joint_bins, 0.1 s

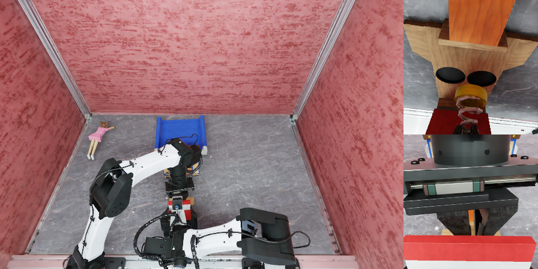R joints 86 103 58 -31 65 74, 172 15 104, 91 5 -42, 6 -100 0, 78. L joints -45 124 102 -84 20 -54, 211 14 72, -42 -5 -90, 20 -98 -4, 8. Camera -126 -62 893, 64 0 -77, 0 -100 0

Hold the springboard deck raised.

128 128 128 128 128 128 199 128 128 128 128 128 128 15
